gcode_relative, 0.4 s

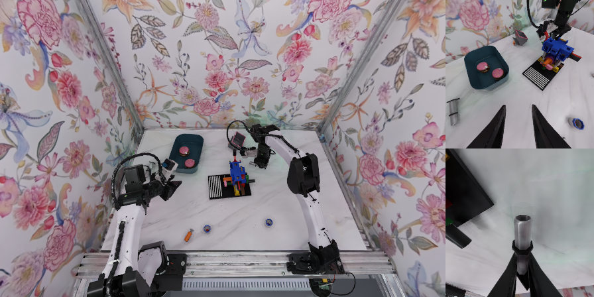R 439 -141 55, -2 -9 -100, 93 -38 2, 16. L 271 258 189, 65 -51 -56, -62 -78 -2, 41. Camera -124 71 882, 63 -1 -77, 0 -100 1

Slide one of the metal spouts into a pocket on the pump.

T1 G91 G1 X-0.1 Y-0.1 Z-0.4 A-0.1 B0.1 C0.0 S0.0
T2 G91 G1 X0.0 Y0.0 Z0.0 A0.0 B0.0 C0.0 S42.1
